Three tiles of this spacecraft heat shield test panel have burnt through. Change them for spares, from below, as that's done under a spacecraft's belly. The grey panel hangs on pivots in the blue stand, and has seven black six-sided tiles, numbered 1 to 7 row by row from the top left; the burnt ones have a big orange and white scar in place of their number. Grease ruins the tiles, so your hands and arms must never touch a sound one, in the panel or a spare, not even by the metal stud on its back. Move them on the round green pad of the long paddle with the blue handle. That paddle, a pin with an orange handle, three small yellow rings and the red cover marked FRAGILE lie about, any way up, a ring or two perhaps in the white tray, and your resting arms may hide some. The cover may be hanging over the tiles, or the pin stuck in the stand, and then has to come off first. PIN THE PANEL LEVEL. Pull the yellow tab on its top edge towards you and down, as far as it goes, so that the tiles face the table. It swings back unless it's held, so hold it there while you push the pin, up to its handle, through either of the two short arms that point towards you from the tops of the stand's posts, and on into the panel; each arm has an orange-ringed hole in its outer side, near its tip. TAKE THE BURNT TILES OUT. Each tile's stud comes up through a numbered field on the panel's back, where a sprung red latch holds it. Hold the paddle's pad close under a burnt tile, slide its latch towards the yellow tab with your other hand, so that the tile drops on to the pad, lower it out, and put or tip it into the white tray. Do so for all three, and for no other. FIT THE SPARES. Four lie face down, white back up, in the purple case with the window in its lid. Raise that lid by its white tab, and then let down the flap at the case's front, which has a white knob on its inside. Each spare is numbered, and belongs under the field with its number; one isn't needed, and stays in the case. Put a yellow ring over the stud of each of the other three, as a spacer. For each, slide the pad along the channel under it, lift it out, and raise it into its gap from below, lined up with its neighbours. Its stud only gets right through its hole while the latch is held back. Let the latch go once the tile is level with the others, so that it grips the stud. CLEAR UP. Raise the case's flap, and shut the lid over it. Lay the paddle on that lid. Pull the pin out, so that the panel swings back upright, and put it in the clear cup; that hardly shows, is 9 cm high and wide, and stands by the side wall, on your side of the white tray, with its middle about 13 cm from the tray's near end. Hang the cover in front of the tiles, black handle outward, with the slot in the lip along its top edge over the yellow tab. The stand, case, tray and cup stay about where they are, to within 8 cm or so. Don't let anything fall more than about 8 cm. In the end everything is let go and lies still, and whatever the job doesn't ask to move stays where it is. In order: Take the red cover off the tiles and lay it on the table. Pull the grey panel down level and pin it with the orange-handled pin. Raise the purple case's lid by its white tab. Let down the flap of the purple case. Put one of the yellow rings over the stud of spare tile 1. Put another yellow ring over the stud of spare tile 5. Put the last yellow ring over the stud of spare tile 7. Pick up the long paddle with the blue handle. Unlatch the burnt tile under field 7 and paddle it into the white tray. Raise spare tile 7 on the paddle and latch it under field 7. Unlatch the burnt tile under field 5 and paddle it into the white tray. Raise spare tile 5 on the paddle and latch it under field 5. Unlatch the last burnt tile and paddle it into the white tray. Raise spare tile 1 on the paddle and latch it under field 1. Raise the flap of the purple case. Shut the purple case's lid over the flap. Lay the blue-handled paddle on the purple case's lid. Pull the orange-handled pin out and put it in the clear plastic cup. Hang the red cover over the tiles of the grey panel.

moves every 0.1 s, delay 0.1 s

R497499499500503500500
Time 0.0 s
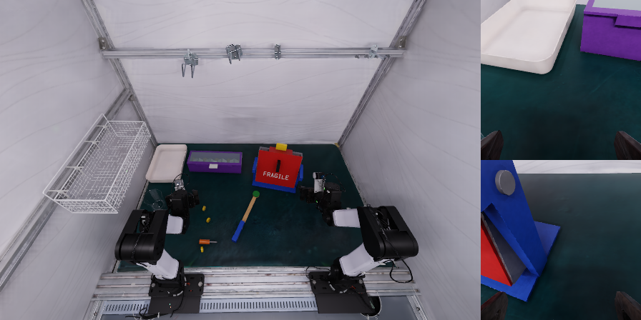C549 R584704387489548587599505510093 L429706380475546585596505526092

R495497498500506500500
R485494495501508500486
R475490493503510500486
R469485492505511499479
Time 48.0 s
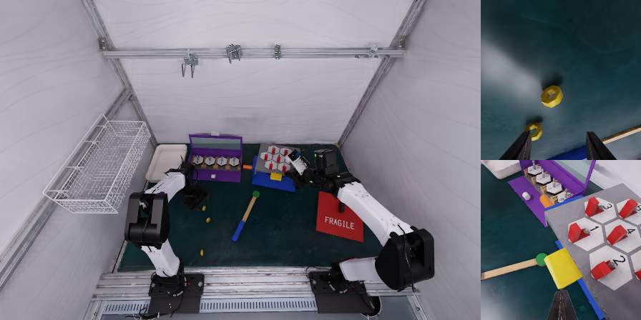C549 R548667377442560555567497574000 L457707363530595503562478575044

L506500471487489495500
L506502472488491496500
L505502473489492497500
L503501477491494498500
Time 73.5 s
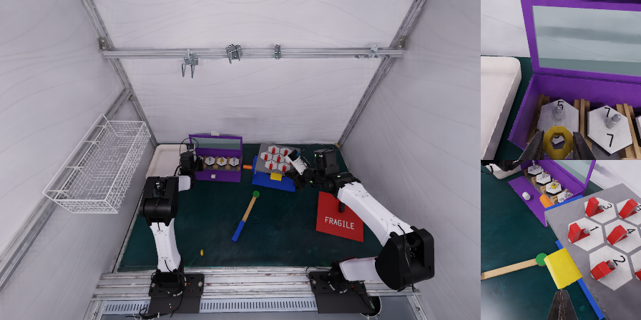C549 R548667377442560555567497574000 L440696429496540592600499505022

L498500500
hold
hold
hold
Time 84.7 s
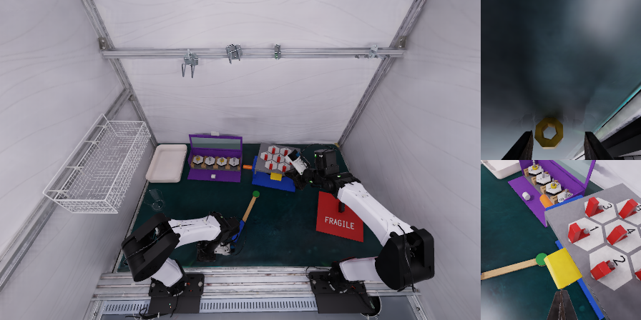C549 R548667377442560555567497574000 L457718310460591495508498400041

L502505507502499500495
L501504506502499500495
L501504505502500500492
L501504505502500500492
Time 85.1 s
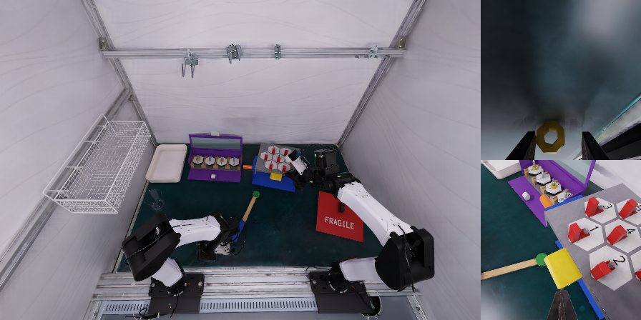C549 R548667377442560555567497574000 L458718311461592496508499400035

L500503504501500501492
L499502503501500501492
L499501502501500501492
L500500501501500500492
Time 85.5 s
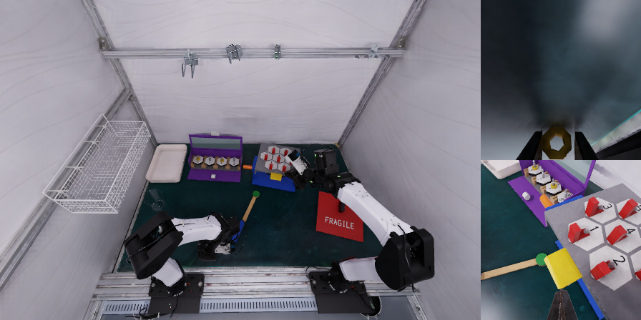C549 R548667377442560555567497574000 L458719312460592496508500400023

L500500501500500500492
L500500500500500500495
L500500500500500500495
L498493498499500501506
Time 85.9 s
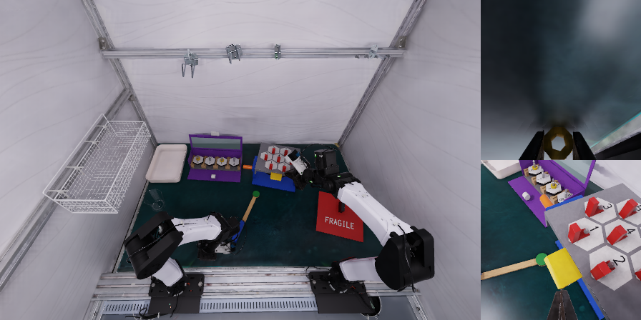C549 R548667377442560555567497574000 L458719312460592497508500400022

L495486496498500502500
L496476498
L498468501500500501500
L506472515506498495500
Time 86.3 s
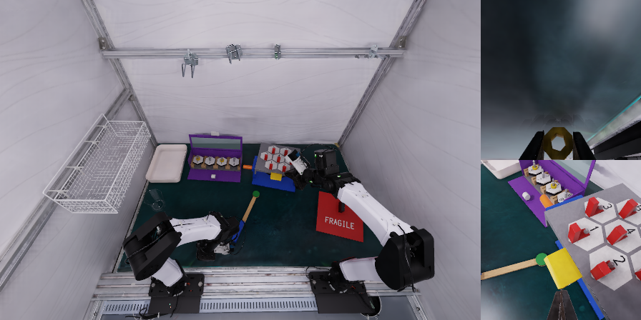C549 R548667377442560555567497574000 L457717312459591496509499400022

L509481525510495492500
L509489534513491489500
L512492542515489487500
L515492548517488484500
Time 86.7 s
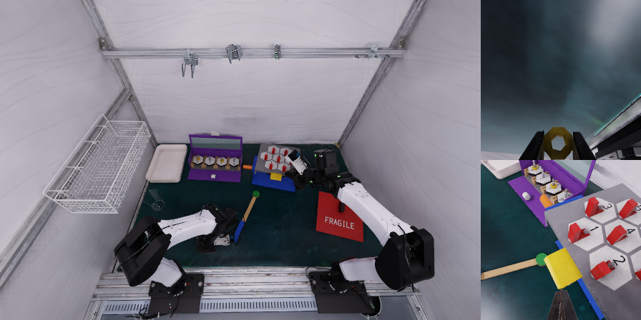C549 R548667377442560555567497574000 L458712318465594500517506402022

L518491552519488483500
L518490554520488482500
L518489555521487482500
L518487557521487481500
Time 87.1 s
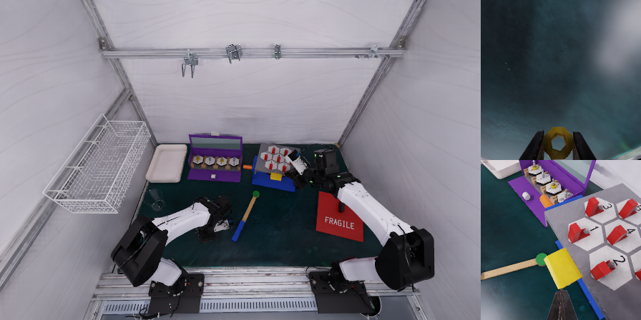C549 R548667377442560555567497574000 L459712331476597509533517407022

L519485559522487480500
L518483560522487480500
L518483560522487480500
L517482561522486480500
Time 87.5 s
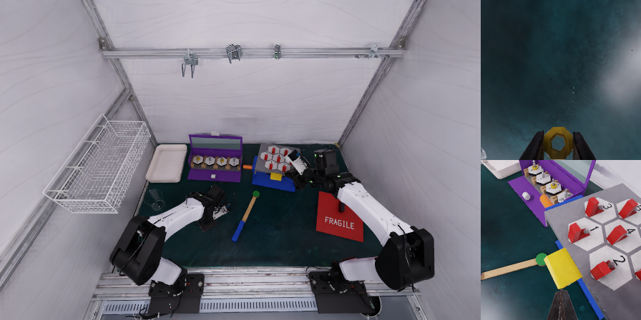C549 R548667377442560555567497574000 L460711345486596523548527416022

L516481563522486479500
L516484548517490483500
L515482549518491483500
L514480552519490482500
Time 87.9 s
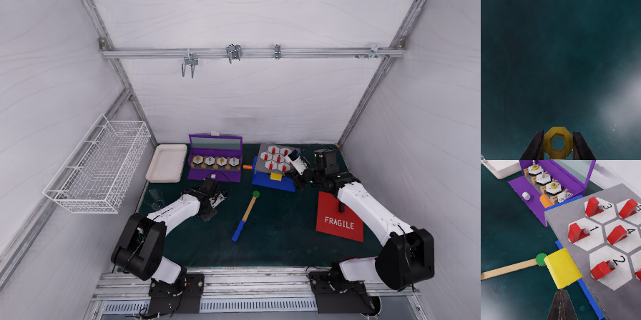C549 R548667377442560555567497574000 L461709357494593535562531428022

L512481545516491485500
L511479550518491484500
L512476554520490482500
L510478547517492484500
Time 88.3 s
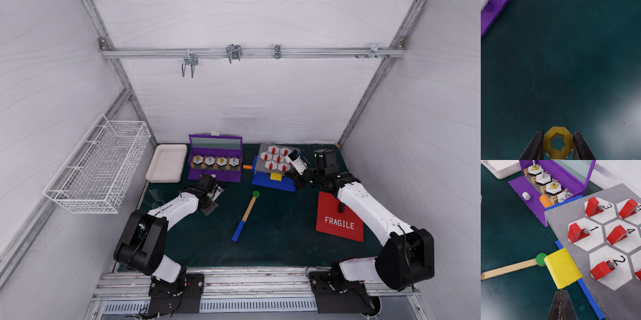C549 R548667377442560555567497574000 L461708367499589545571532437022

L509475551519491483500
L510473554521491482500
L510475547518493484500
L508472551520492483500
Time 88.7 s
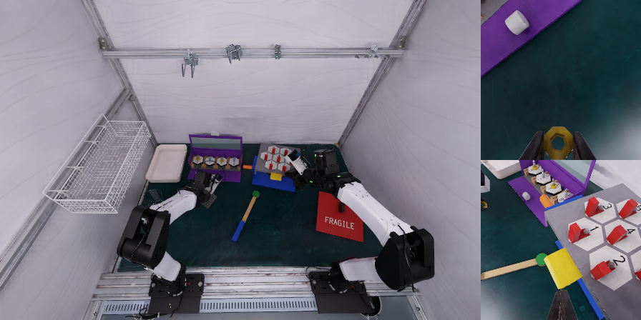C549 R548667377442560555567497574000 L460707377504584554580530449022

L508469555522491482500
L505466562524489480500
L503464565525489479500
L502461565527489479500
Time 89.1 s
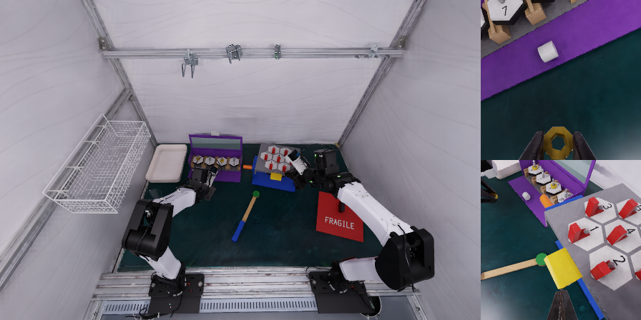C549 R548667377442560555567497574000 L459705388506576564588526461022

L501459565528489478500
L501459564528489478500
L499457563528489478500
L498456561528490479500
